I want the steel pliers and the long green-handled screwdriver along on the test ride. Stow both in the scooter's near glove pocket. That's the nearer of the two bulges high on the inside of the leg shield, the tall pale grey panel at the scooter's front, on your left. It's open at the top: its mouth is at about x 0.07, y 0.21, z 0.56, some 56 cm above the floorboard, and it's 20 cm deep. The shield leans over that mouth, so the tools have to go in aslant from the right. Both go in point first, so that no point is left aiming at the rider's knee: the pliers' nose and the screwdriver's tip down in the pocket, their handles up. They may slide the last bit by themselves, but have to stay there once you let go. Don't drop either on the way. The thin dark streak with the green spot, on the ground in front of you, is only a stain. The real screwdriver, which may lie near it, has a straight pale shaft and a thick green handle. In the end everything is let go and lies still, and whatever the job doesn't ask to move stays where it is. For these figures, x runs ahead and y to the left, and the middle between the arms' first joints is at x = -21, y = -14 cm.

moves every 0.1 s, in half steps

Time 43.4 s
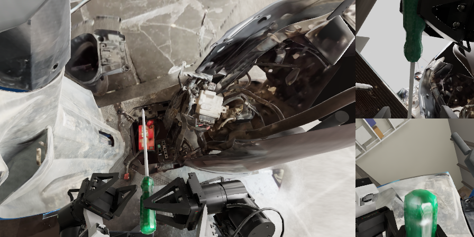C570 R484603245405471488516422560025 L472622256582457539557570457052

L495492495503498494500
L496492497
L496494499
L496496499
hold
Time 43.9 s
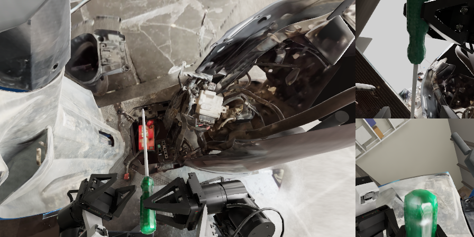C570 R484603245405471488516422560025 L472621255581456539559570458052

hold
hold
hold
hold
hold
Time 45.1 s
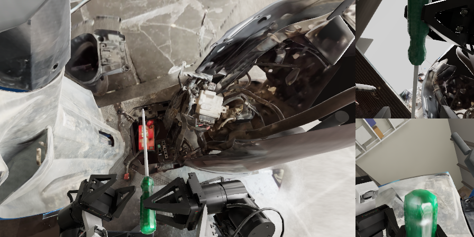C570 R484603245405471488516422560026 L471621255580455539559569459052

L555462536501500496500
L565458542
L549462540500492500500
L528478543498486502500
L522486540497486504500
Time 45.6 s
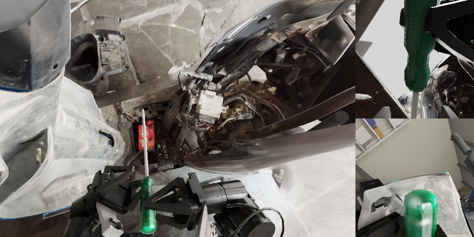C570 R484603245405471488516422560026 L481615259580453536559568457052

L524488530497492504500
L521488523499494504500
L520486517502494502500
L515486508
L518484505
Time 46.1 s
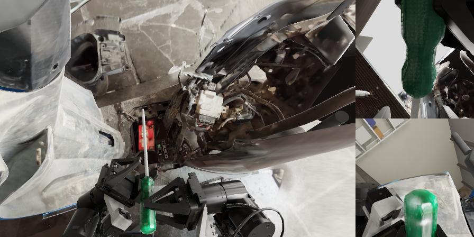C570 R484603245405471488516422560026 L484615263580454540560567457052

L518482503505498505500
L520480501505498505500
L514482498505498505500
L511486496506500503500
L509488495506500503460
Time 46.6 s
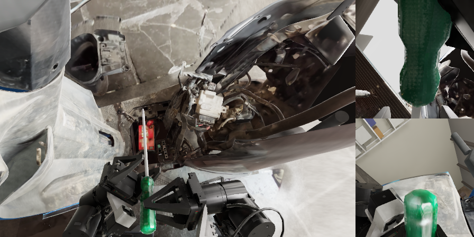C570 R484603245405471488516422560026 L486614265579455541560567457043

L507486493506500503460
L507486493506500503466
L507488493506500503487
L505490493502502500492
L503490492496504497493
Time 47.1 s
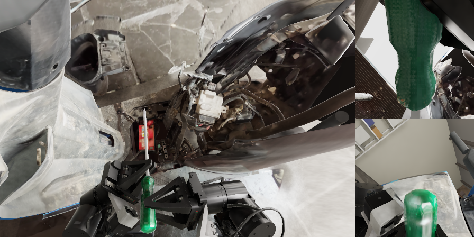C570 R484602245405470489517422561026 L487614265580456541559571461007

L501490492496504497493
L501492492497504495493
R498504498 L501494494
R498504498 L499494494
R498504498 L499494494
R498504500 L499496496
R498504500 L499496496
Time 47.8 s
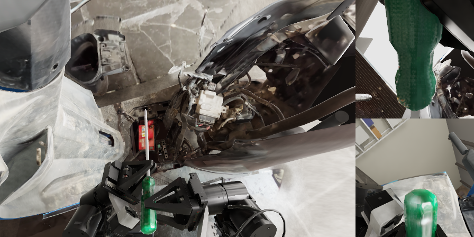C570 R484602245405470489518422561025 L487614265580456540559570460007

R498504500 L499496496
R498504500 L498496498
R498504500 L498496498
R498504500 L496496497
R498504502 L496496497
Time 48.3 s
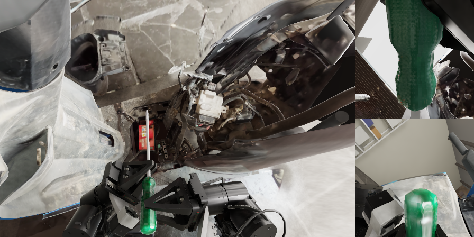C570 R484602245405470489518422561025 L487613264580456540559570459007

R498504502 L496496497
R498504502 L496496497
R498504502 L496496499
R498504502502500500523 L496496499
R498504502502500500523 L496496499
R498504502500500500520 L496496499
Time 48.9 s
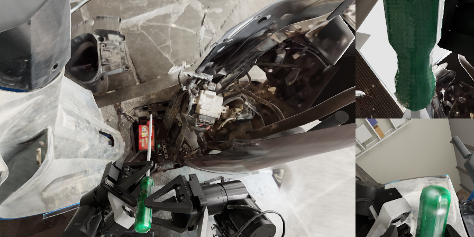C570 R484602244405471487517419556047 L487613264580455540560564452007

R499500504490500501500 L500500500513494508493
R499500506486500500500 L500500502515492508493
R499500506486500500500 L500502502515492508493
R513502508488500500500 L502502502515492508493
R527504510488500502500 L502502502515492508493
R545508513490500502500 L502494498515486506493
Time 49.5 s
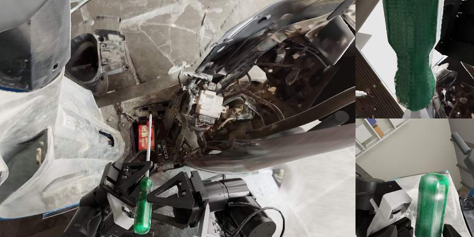C570 R486604247405471489517421559047 L487612264579454541561565455007

R556502502 L503486496516480504494
R562502491504500503500 L499472490516466504493
R561506483508500499500 L498464484514456504494
R561524485511504494500 L495460481511448508494
R561536487512510490500 L490468488508442511494
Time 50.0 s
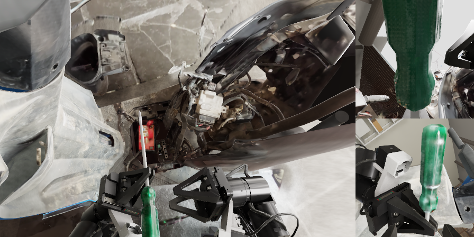C570 R497607249404472491518420557047 L487605260571449548568568472007

R550538491510512487500 L486480502503438519494
R538532487510512487500 L488492514498438524494
R521514479509506491500 L489492521495438532494
R511502477505502497500 L493488517497440536494
R505492479 L496484516498440540494
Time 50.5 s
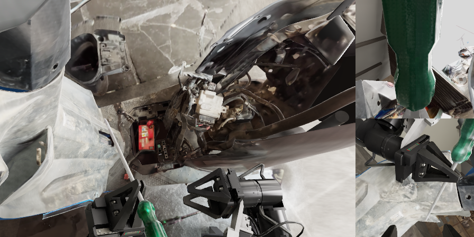C570 R503615250402481497515415550047 L484592254554449567568573501007

R504490484 L503490519500442542494
R504488486 L506502529498442544494
R506488489 L509510532497440546494
R503488490 L504512529498440544494
R503490494 L497508520498442540494
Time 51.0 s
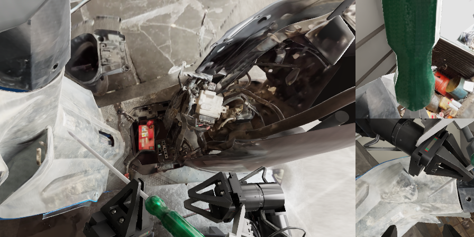C570 R504614248402481497514414550047 L485587256540456581553583519007

R502494500 L469500520500444528494
R501496504 L448494521501446518494
R501496506 L427484517508458501494
R501496506 L419474514514468488494
R501496504 L417466514520478477494
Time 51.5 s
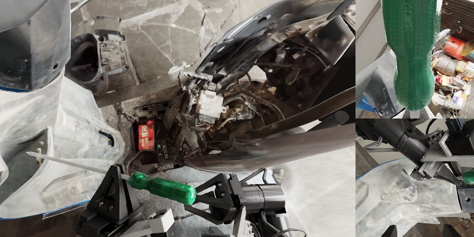C570 R504613247402481497515415550047 L473588262509462592537587532007

R501498504 L424464509525486469494
R499498504 L432466510528490464494
L443470516530494462494
L448476521530494460494
L452480525530492460494
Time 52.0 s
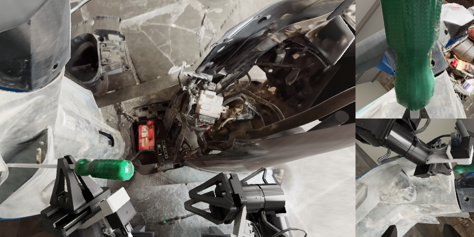C570 R504613248402480497516415551047 L453584265480452586549571551007

L453488531528490462494
L448496535526488461494
L446510538522484463494
L445520542520484462494
L449534547515482466494
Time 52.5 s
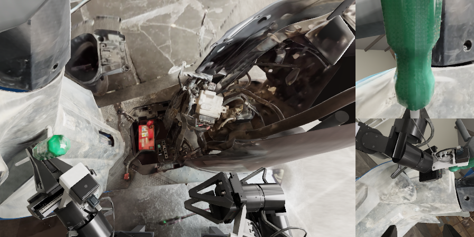C570 R504613248402480497516416551047 L438584270452452574555549568007

L445538540517482466494
L450546537515484470494
L459550534514486476494
L475542533508492485494
L485540532507498491494
